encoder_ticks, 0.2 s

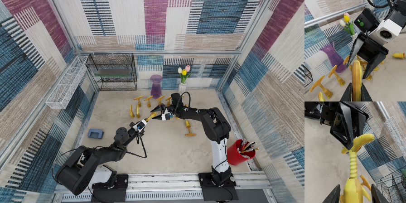R joints 26 122 76 23 -78 -75, 350 55 171, -27 96 -8, 58 23 78, 43. L joints -28 75 12 63 14 24, 295 99 193, 73 -68 -1, -62 -67 -40, 12. Camera -113 60 883, 63 0 -78, -1 -100 -1
2349,3434,2913,2305,1159,1191,43,1727,2900,2189,2764,2212,2325,12

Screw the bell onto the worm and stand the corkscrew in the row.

2341,3440,2906,2320,1171,1200,44,1729,2899,2191,2749,2210,2323,0
